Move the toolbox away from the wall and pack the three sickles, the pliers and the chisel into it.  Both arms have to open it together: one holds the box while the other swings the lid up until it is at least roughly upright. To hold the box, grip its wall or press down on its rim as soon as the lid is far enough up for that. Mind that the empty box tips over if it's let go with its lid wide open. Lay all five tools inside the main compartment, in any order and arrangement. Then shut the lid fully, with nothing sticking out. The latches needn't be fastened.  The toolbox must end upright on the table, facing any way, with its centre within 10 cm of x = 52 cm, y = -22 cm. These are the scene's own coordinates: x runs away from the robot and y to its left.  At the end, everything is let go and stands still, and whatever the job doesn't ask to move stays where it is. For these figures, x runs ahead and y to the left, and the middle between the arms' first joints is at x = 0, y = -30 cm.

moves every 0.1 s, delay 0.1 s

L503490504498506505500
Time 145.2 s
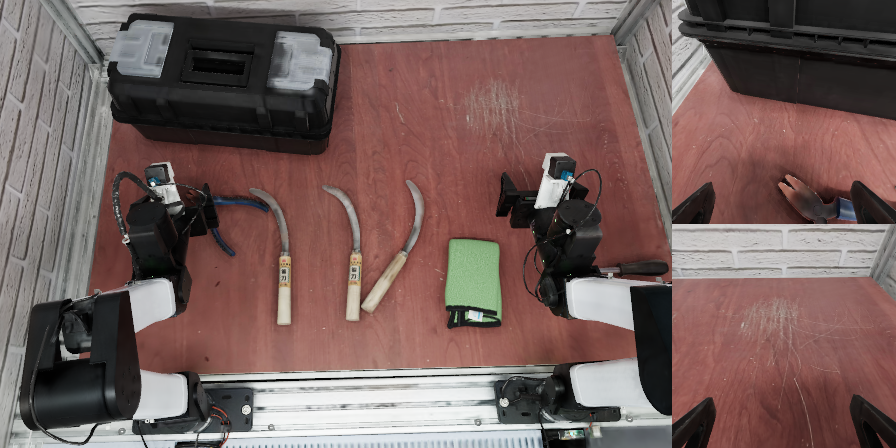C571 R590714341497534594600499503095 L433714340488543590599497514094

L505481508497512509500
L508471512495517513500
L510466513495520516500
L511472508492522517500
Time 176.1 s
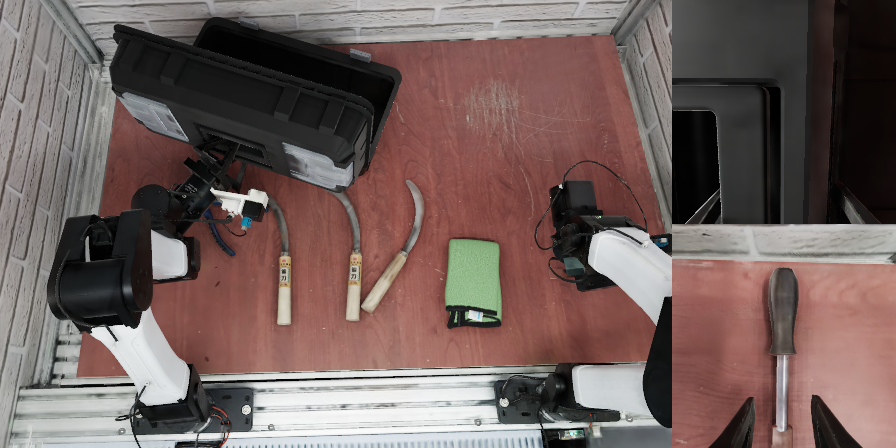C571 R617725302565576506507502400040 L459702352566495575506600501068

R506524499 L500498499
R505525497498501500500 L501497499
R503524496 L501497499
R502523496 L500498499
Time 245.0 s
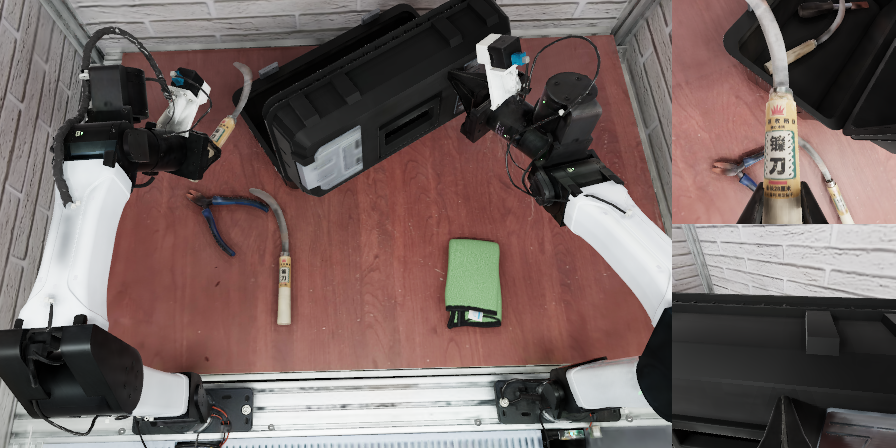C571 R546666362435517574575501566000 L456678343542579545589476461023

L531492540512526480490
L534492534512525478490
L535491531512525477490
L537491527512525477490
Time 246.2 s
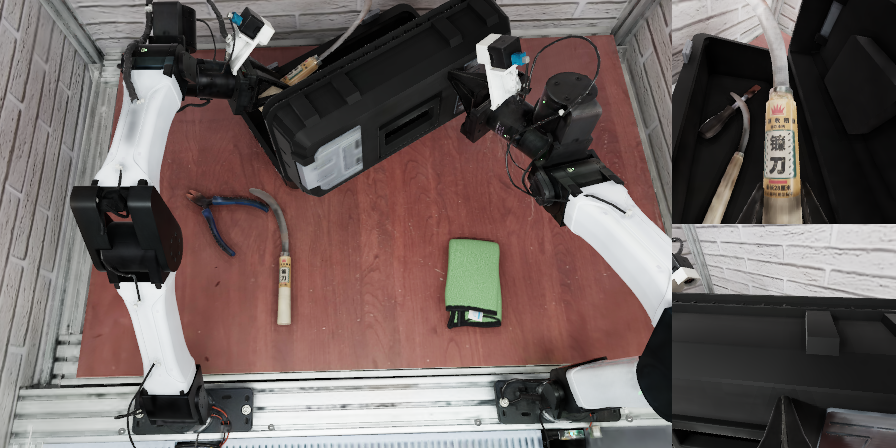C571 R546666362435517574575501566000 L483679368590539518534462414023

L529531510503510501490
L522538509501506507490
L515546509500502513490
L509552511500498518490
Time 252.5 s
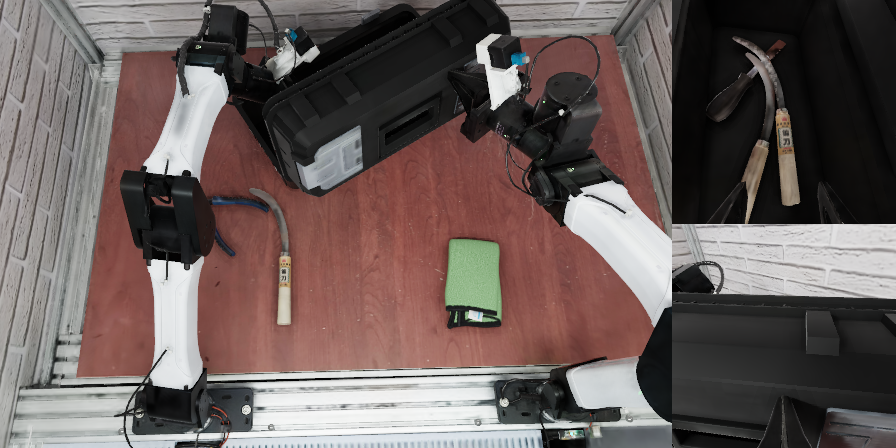C571 R546666362435517574575501566000 L489694374576562520545473415049

L489442496500497483500
L487445493498496483500
L486446493498496483500
L483452491497494483500
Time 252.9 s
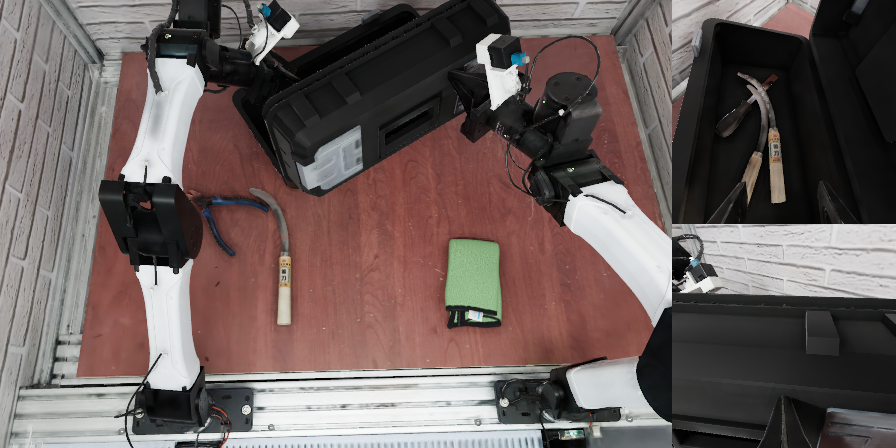C571 R546666362435517574575501566000 L485677373583550524543468416049

L479459489496493484500
L472473486496490489500
L466480486498488494500
L464495485499487500500
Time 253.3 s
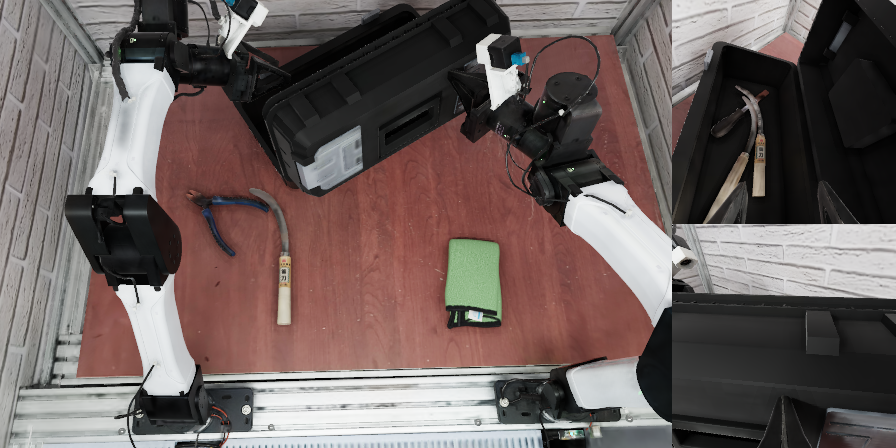C571 R546666362435517574575501566000 L477669367586542529547457423049

L465506486500487504500
L467518487500487508500
L468527488499486511500
L468531488499486514500
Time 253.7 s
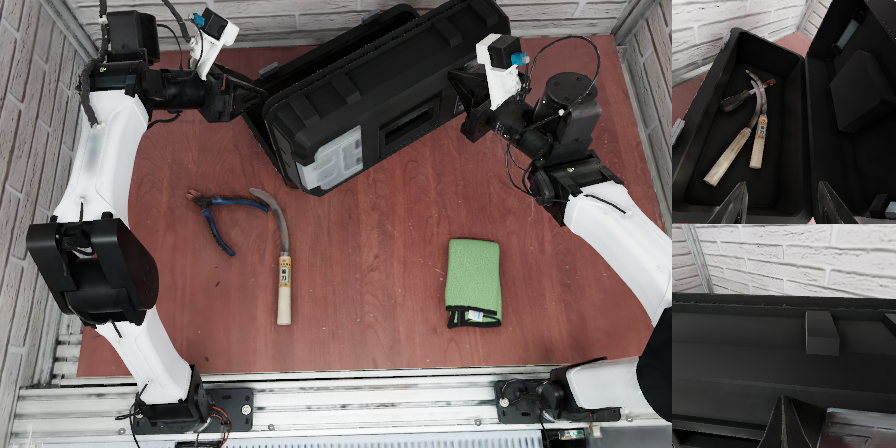C571 R546666362435517574575501566000 L469671359580547536557456431049

L468531488499486515500
L468530487500485515500
L469531485500485516500
L471530482500484515500
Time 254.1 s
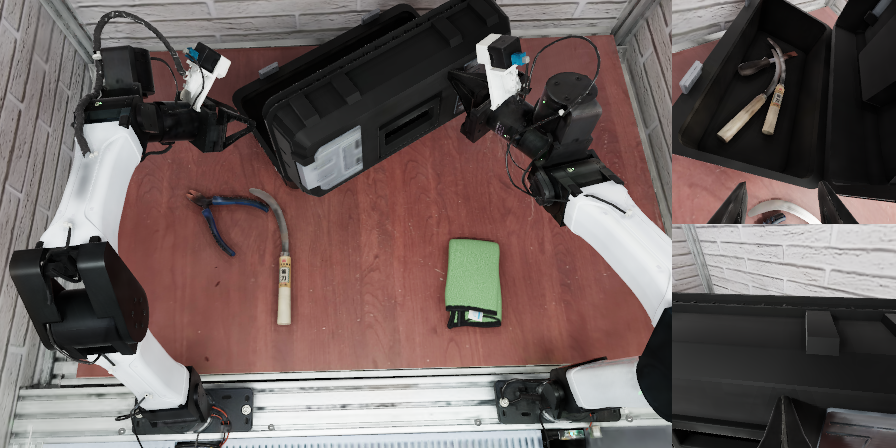C571 R546666362435517574575501566000 L463681351569559542570461440049

L474527481500484515500
L478523477500483514500
L481520475501482513500
L488516472501482511500
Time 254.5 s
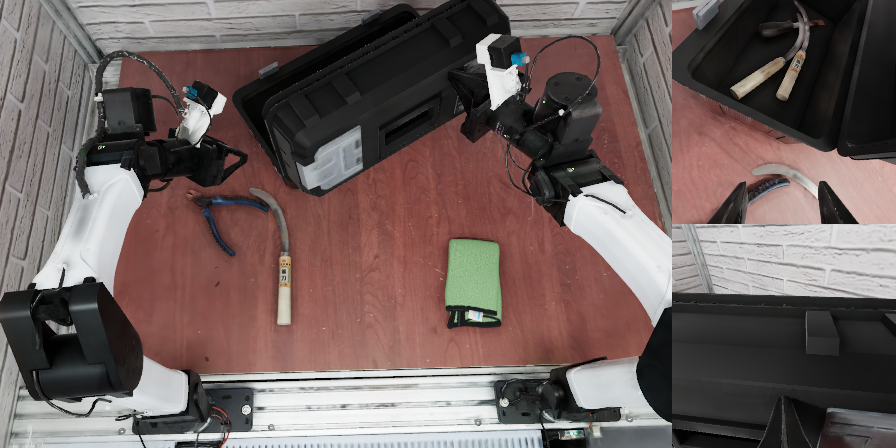C571 R546666362435517574575501566000 L460690340555568548581468451049

L494512471502482510500
L500510472502482508500
L501509472502482507500
L502512474502481507500
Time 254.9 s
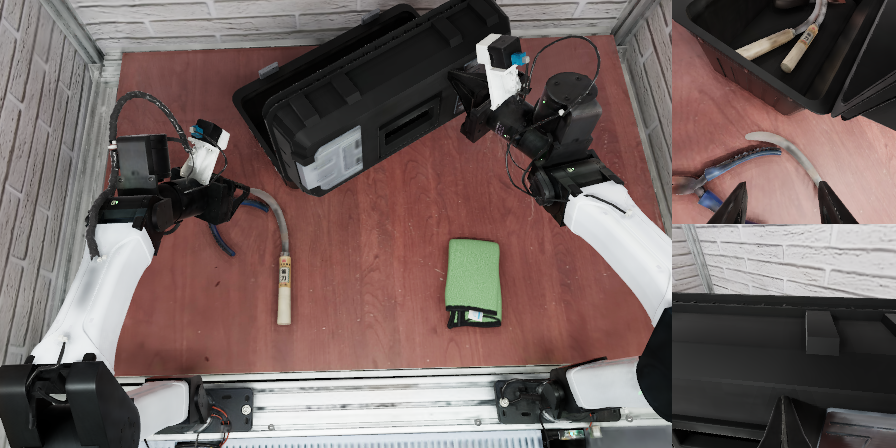C571 R546666362435517574575501566000 L463693327544572554589474462049

L503515474501481507500
L504520476501481508500
L503522477501481509500
L502525479501481509500
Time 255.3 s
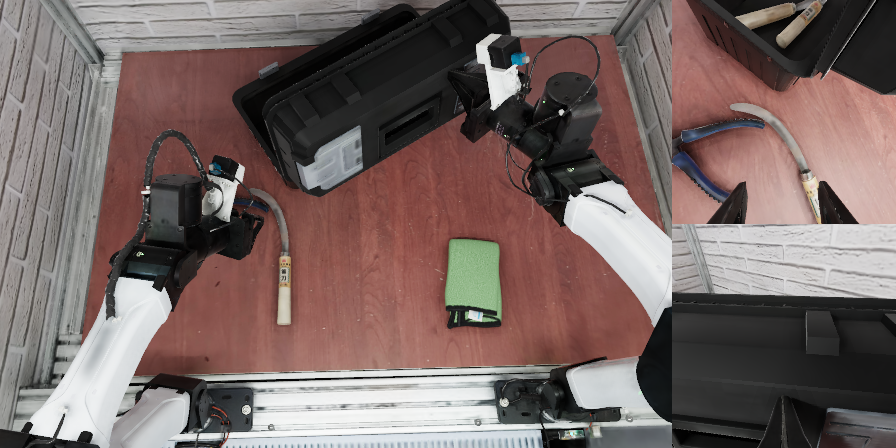C571 R546666362435517574575501566000 L469698315533575557594480471049

L501525480502480509500
L500525481503480509500
L500523480504480509500
L499520479506481508500
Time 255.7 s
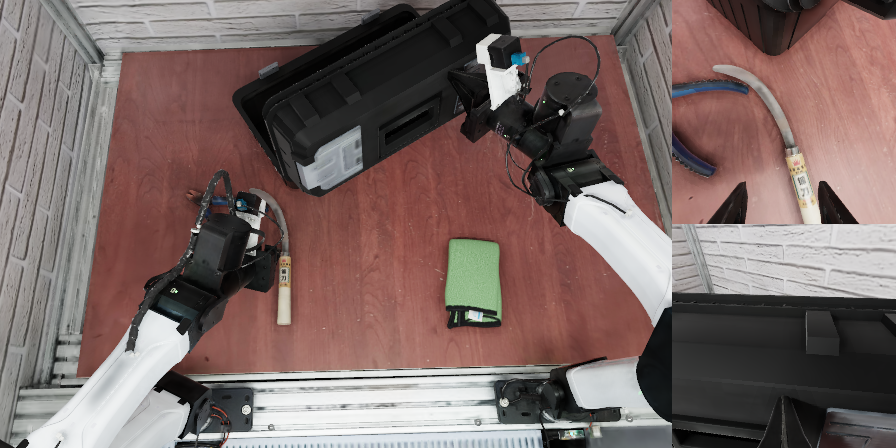C571 R546666362435517574575501566000 L475707304522579558597487479049

L498516480507481507500
L493510489507483505500
L491508492507484504500
L490509492506485504500
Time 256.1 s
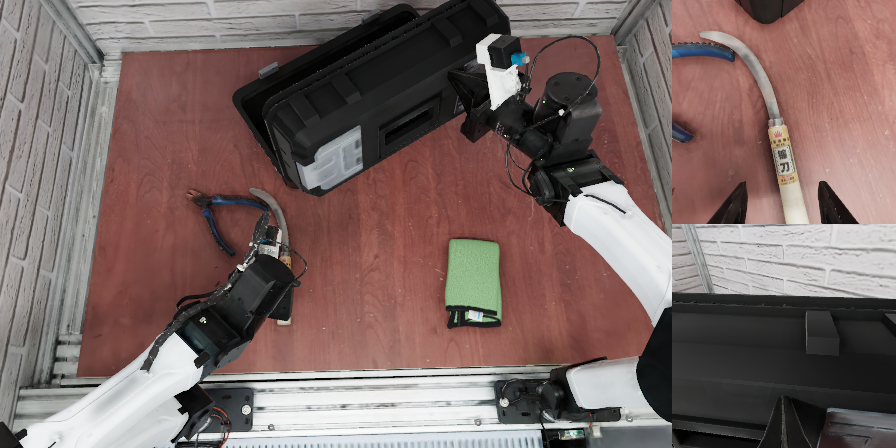C571 R546666362435517574575501566000 L479711297515577562599492487049

L493510489505488504500
L492510491504489504500
L489508496504489505500
L488509498504490505500
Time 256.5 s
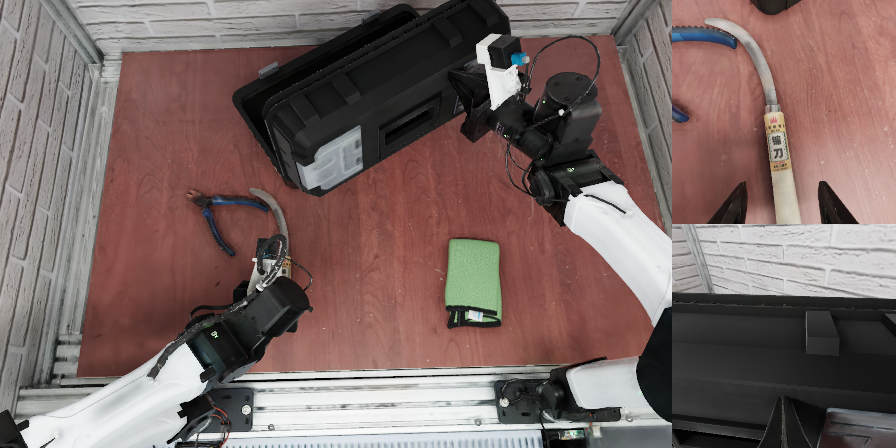C571 R546666362435517574575501566000 L481713293512576564599492491049

L488511498504492505500
L489512498503493505500
L490512499503493505500
L492510500504494505500
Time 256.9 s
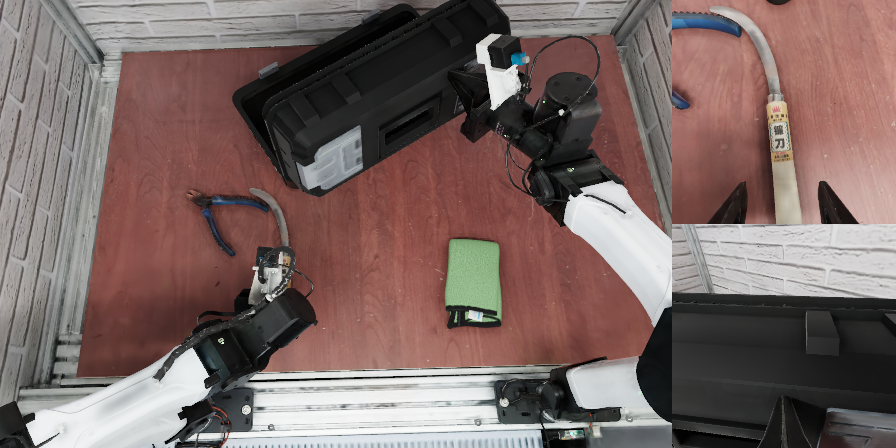C571 R546666362435517574575501566000 L481716291509576564600493494049

L492509501504494504500
L492506503504494504500
L492503505505495503500
L492502506505495503500
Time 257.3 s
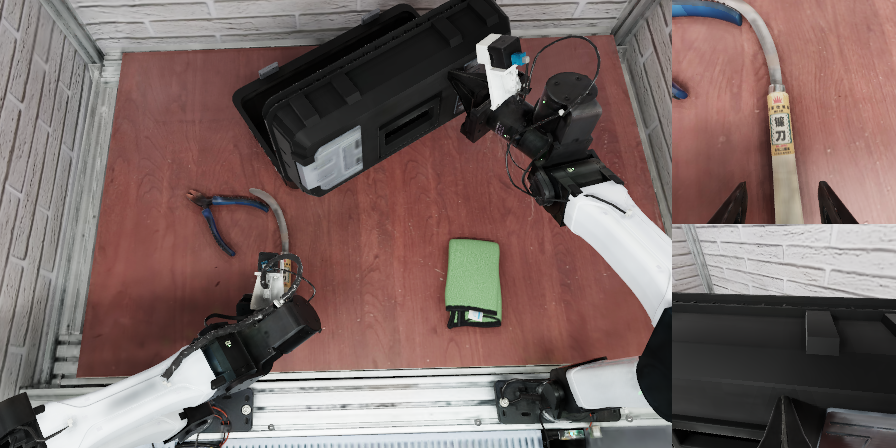C571 R546666362435517574575501566000 L481718290507576564600494496049

L493502506504496503500
L493501506504496503500
L493502505503497503500
L495501503503498502500
